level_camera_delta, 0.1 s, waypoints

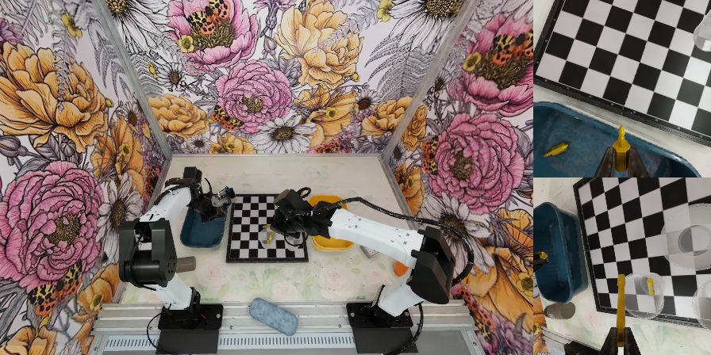R 33 712 374, -45 83 34, 84 52 -15, 6. L -167 762 451, 47 86 17, 35 0 -94, 12. Camera 879, 0 77 64, 100 -1 0

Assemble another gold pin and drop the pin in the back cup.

R485460514501487518494 L537471506517526484488
